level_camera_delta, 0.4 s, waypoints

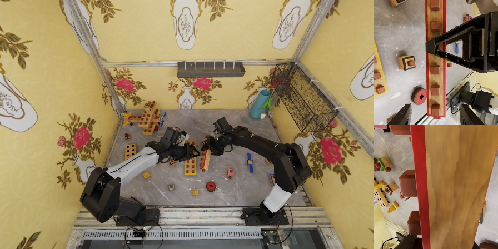R 97 754 445, -56 82 9, 79 56 -23, 43. L 27 705 391, 76 64 16, 65 -75 -13, 51. Camera 882, -1 76 65, 100 2 0

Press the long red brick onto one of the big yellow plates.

R483476501513494509458 L505498503500502498499
